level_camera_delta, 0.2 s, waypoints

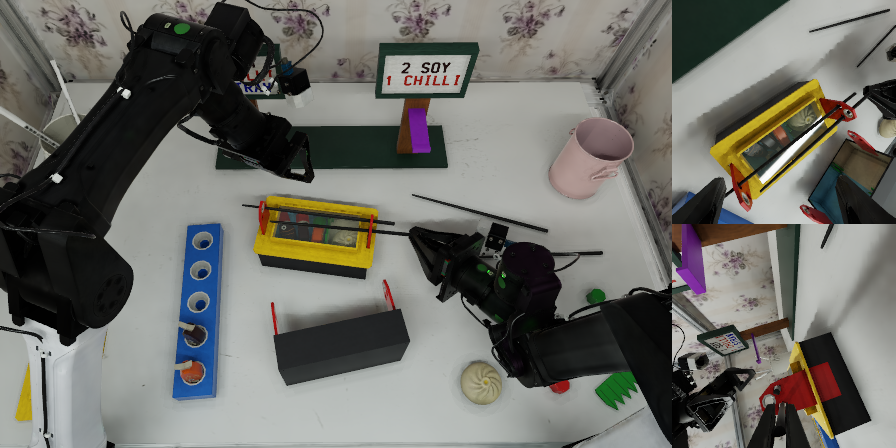R 123 628 331, -63 22 74, -4 95 -32, 6. L -74 549 403, 47 88 -1, 72 -39 -57, 80. Camera 717, 0 87 49, 100 0 0

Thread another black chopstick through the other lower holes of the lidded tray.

R496500503501501500494 L500500500500500500501
